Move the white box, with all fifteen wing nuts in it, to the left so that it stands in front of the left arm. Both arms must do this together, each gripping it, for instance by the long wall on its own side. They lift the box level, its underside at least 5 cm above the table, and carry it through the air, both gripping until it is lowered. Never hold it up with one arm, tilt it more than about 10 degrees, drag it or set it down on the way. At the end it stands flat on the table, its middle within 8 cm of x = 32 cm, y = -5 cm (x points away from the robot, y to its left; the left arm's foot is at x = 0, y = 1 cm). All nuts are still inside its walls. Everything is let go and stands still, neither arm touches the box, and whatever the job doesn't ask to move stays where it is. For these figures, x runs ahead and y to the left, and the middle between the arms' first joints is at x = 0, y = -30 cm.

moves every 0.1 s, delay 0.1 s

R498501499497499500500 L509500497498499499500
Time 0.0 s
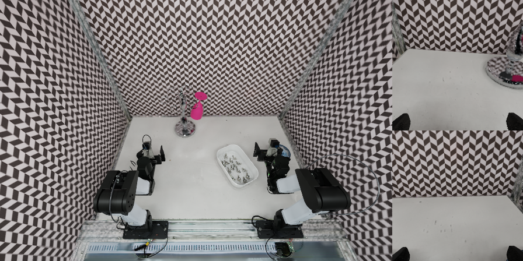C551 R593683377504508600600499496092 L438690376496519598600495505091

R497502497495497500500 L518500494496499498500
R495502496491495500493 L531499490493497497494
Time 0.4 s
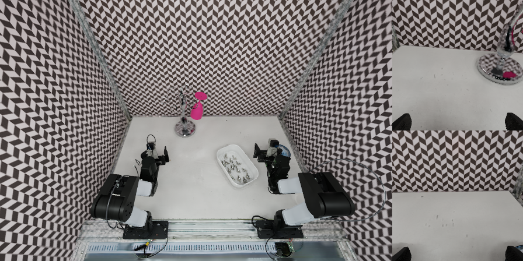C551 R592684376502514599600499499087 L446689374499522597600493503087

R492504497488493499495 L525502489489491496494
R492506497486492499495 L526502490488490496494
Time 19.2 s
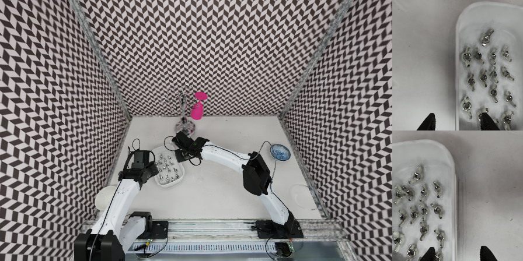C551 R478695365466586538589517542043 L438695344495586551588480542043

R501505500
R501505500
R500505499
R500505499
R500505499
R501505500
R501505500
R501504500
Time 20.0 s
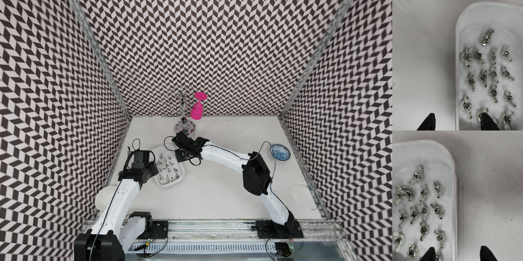C551 R478696365466586538589517542043 L438695344495586551588480542043

R500503500
hold
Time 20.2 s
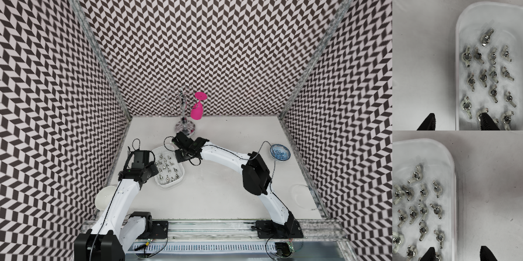C551 R478696365466586537589517542043 L438695344495586551588480542043

hold
hold
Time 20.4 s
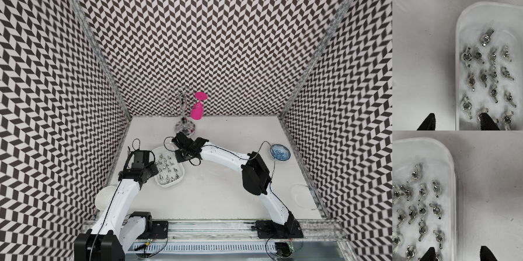C551 R478697365466586537589517542043 L438695344495586551588480542043

hold
hold
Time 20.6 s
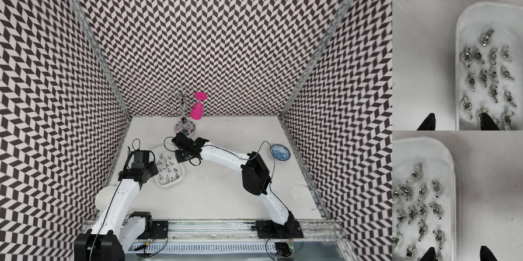C551 R478697365466586537589517542043 L438695344495586551588480543043

hold
hold
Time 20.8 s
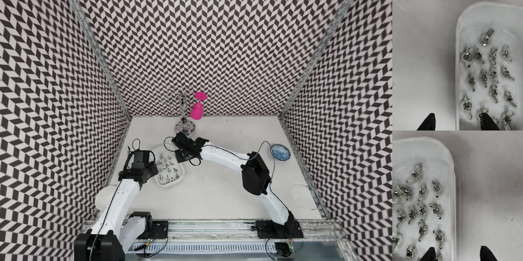C551 R478697365466586537589517542043 L438695344495586551588480543043

done
